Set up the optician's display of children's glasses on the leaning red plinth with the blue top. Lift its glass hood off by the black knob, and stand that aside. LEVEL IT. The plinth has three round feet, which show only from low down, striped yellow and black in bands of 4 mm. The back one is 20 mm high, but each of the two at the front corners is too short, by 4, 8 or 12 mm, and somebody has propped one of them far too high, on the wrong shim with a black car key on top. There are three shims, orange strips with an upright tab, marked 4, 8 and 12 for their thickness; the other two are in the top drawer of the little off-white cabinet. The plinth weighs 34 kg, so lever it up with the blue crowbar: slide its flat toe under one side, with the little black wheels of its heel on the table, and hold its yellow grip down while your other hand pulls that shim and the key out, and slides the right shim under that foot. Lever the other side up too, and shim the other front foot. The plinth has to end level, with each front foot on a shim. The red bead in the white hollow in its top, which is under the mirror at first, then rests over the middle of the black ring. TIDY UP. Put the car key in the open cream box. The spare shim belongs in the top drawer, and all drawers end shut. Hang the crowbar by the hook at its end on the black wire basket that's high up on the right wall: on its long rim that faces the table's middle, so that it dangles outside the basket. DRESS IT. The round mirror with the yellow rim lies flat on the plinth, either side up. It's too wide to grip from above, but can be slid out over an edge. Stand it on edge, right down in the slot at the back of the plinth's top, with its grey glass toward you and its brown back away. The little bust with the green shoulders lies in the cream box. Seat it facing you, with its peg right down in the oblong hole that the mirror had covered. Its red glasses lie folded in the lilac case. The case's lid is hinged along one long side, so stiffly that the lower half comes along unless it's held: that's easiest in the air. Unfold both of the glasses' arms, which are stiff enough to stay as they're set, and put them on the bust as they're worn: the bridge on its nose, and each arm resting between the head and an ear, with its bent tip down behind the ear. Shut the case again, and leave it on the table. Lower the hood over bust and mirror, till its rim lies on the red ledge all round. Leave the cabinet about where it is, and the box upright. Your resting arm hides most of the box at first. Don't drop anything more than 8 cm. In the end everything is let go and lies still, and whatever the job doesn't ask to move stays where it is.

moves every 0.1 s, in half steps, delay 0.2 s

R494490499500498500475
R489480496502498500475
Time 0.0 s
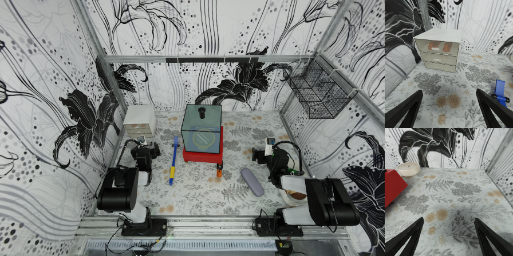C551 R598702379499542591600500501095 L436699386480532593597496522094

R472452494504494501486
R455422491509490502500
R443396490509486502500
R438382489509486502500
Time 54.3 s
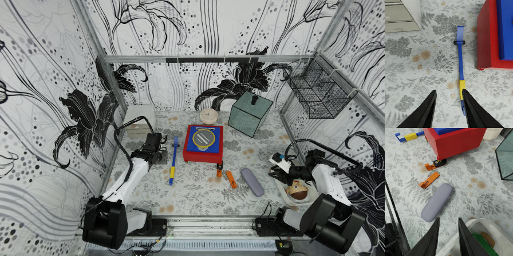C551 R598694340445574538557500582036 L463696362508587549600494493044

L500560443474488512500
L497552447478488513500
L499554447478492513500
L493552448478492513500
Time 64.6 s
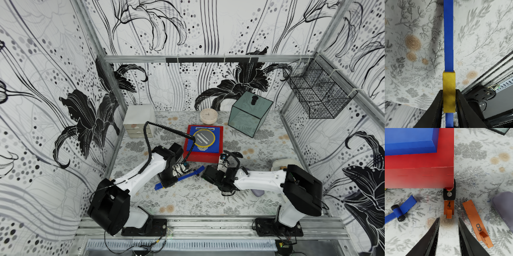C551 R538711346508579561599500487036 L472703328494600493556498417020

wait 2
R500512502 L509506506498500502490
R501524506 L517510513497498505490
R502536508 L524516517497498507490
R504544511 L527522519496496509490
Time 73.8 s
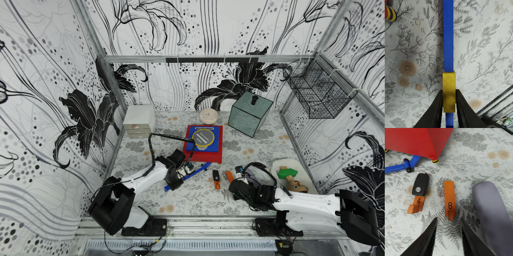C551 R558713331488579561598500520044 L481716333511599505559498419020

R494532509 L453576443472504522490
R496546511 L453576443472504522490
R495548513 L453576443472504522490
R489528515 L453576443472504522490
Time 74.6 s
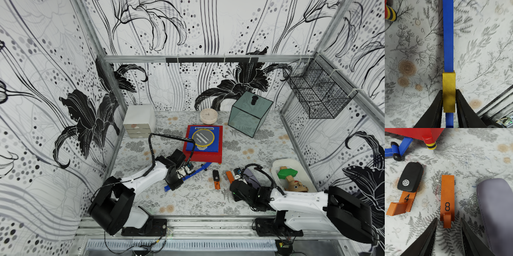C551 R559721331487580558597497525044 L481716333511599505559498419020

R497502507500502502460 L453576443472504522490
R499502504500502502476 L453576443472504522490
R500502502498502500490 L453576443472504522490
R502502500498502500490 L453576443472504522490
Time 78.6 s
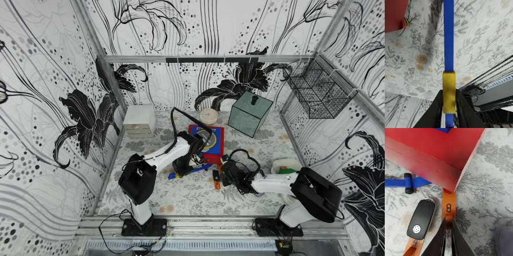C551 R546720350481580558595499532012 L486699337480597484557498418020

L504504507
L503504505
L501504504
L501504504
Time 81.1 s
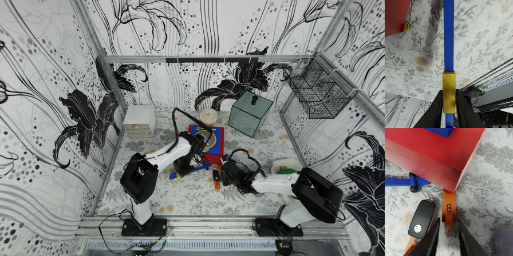C551 R546719350481579558595499532034 L487701338481597485558499418020

R495436475491508496508 L462484477
R489474466480520492500 L463484479503504495490
R485514460468532486500 L458482476503506495490
R479532459464536483500 L451460472507506492490
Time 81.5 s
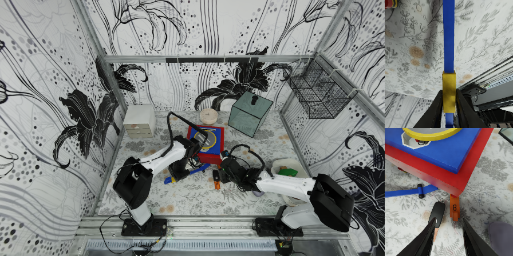C551 R542708349478578558595503532050 L481702333479596483559499419020

R482532463466538485500 L449436474510508488490
R497526468472536485500 L463426479511508483490
R505520474479528488500 L452438488507516484490
R510518479483522489500 L438456495502522489490
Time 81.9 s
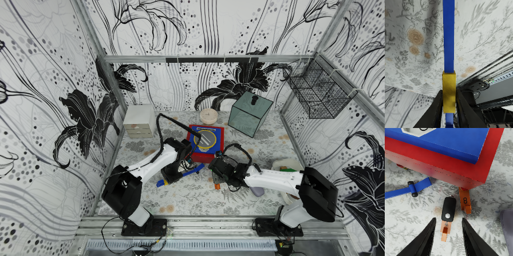C551 R535709344487587548598504519050 L472698329480597485560501420020

R510518481487518488500 L425468502500528492490
R509516484490512490500 L420476507501532494490
R509514486492508491500 L422480510503538493490
R512512489494504491500 L421484515503540493490
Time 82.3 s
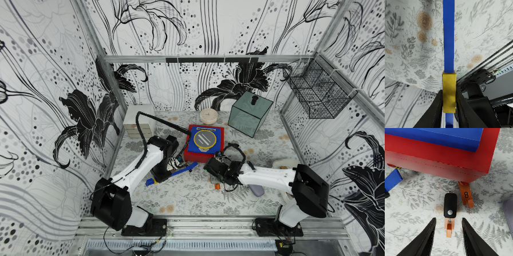C551 R534709342494590543600503509050 L461693328481597486558500419020

R510512490496504493500 L450486513505536493490
R509510492496502493500 L452486525507536492490
R507510492496502493500 L449486538509538492490
R507510494496502493500 L434486545509538492490
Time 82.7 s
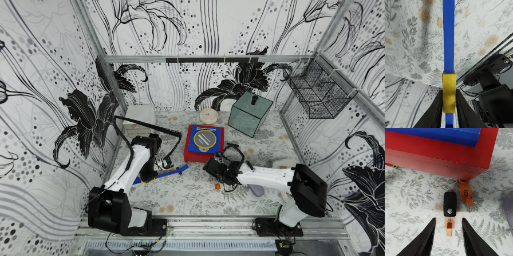C551 R534710342495591542600502507050 L447692329478596485551498414020

R505506495 L455486540511534494490
R503502497 L465486559509538494490
L468484578511538496490
L459484595511538496490
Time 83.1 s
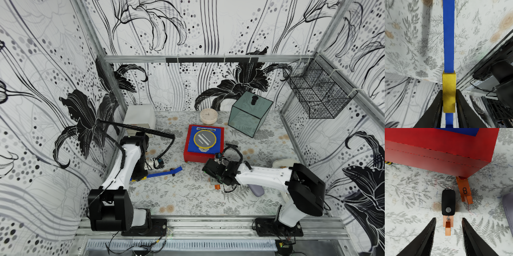C551 R535711340498592540600499506050 L437692331477596485542496410020

L466480608513536495490
L477478613514536497490
L486478617513534495490
L495480618513532495490
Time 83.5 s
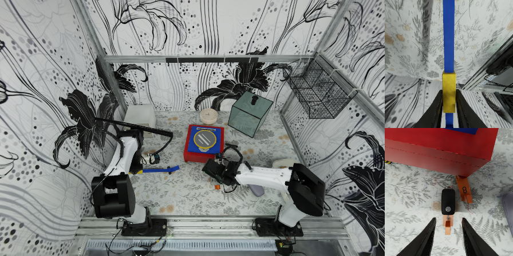C551 R535711340498592540600499506050 L430693341475596486531494405020

L498480615513528495490
L504478614514528497490
L507478582513522495490
L507476582511522496490
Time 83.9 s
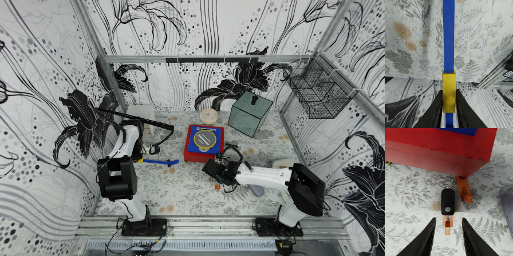C551 R535711340499592540600499506050 L428693355473596489521494402020

L508476586511522496490
L508476605509526496490
L512480577509522496490
L514480575507522496490
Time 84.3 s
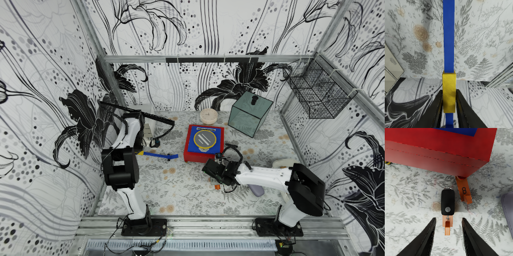C551 R535711340499592540600499506050 L426693369472596492514496401020

L515478572505522495490
L516476586507522496490
L516480574507522494490
L526490544505518495490
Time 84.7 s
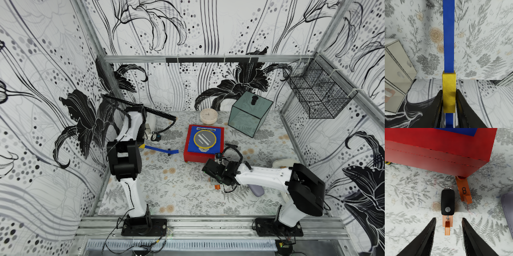C551 R535711340499592540600499506050 L426693381470595494508497400020

L532496526505516495490
L535498519505514495490
L530500518505512493490
L526502517507510492490
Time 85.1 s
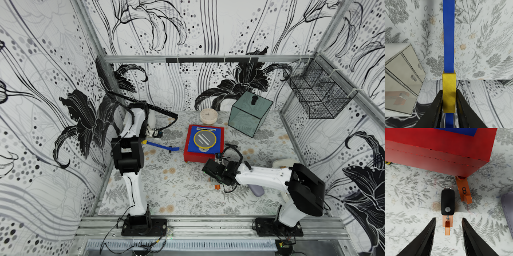C551 R535711340499592540600499506050 L427695387469595496504497400020

L524504517507508492490
L526502517509508494490
L528500518509506494490
L528500518509506494490
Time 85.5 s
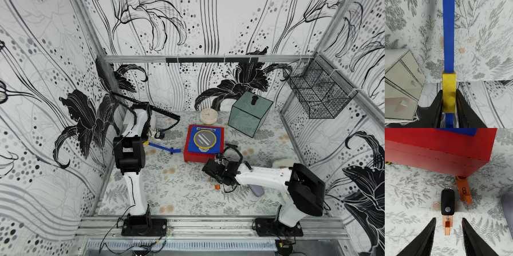C551 R535711340499592540600499506050 L429697386469595495502495400020

L525494519511504494490
L518492519510504492490
L516490517509504492490
L514488517509506492490
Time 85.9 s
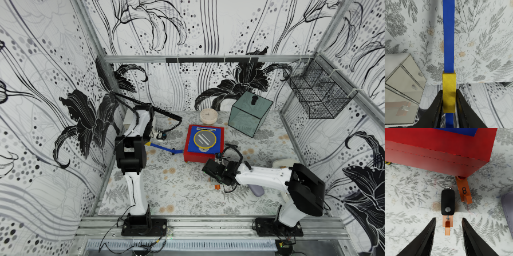C551 R535711341499592540600499506050 L432698387469595495501495400020

L514488517509506492490
L514488517509506492490
L514488516509506494490
L511486514507504494490
L510486510507504494490
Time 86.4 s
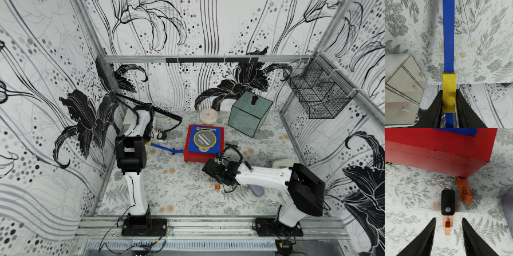C551 R535711341499592540600499506050 L432699387469595496501496400020

L508486509505504497490
L505490503
L502490502
L500490502
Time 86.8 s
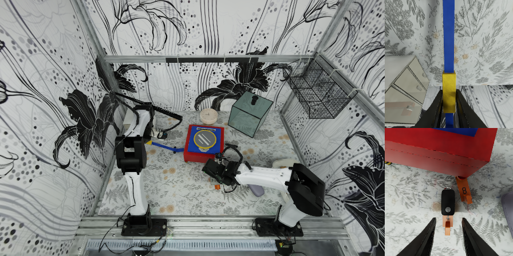C551 R535711341499592540600499506050 L433699389472596498499498400020

L498490500
L498490500
L498492500
L498492500
L498494500
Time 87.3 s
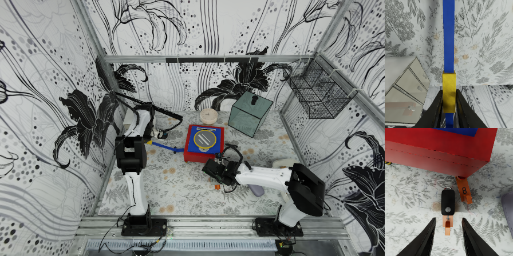C551 R535711341499592540600499506050 L433698389472596499499498400020

hold
hold
hold
hold
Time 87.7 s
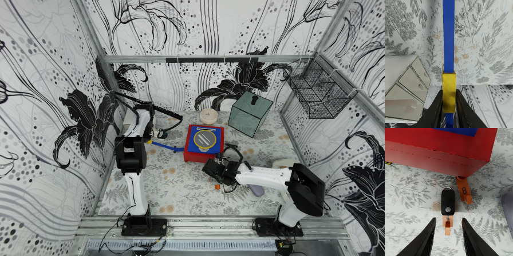C551 R535711341499592540600499506050 L433697389472596500499499400020

R499514506
R499528513502502502500
R498544521504502501500
R501554522504504501500
R507558523506504499500
R510556527506504499500
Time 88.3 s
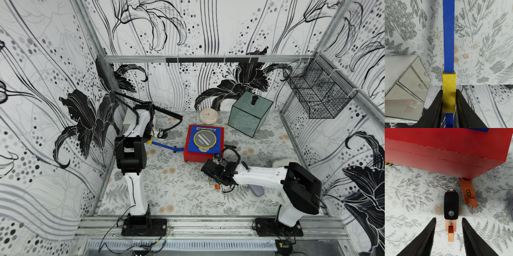C551 R533714342497591541600500506050 L433697389472596500499499400020

R509536521506504499500
R509520514
R510508508
R513506505
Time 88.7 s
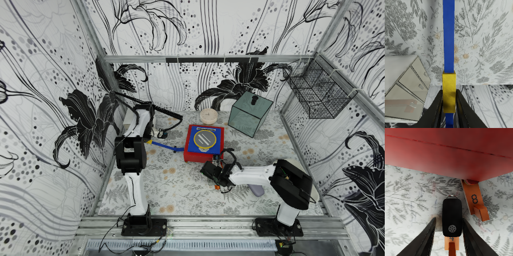C551 R532722345498590543600500504050 L433697389472596500499499400020

R515508503
R516508501
R516508501499502496468
R512506499499500496468
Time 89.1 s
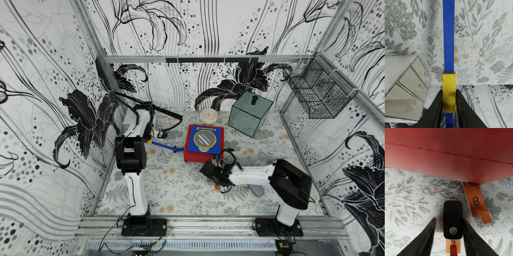C551 R532722345497590544600501504050 L433697389472596500499499400020

R506502501500500498483
R504502499500500498486
R504502499500500500486
R504502499500500500486
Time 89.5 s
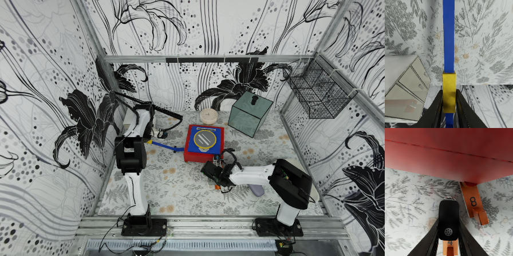C551 R533722346499590544600500503033 L433697389472596500499499400020

R502486491
R503472485
R518456470498496498490
R530442459498490500490
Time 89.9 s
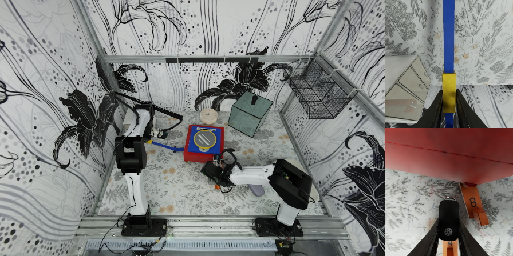C551 R534722346499590544600499503033 L433697389472596500499499400020

R546450449500484502490
R558468445500476502490
R560488444498474500490
R551500450497472503490
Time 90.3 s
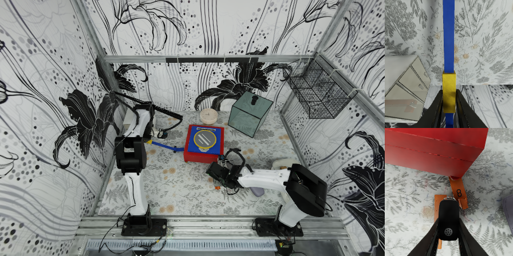C551 R541716341498590544600499507033 L433697389472596500499499400020

R535500462497474505490
R522502471499476506490
R508498482500482508490
R492504491500488510490
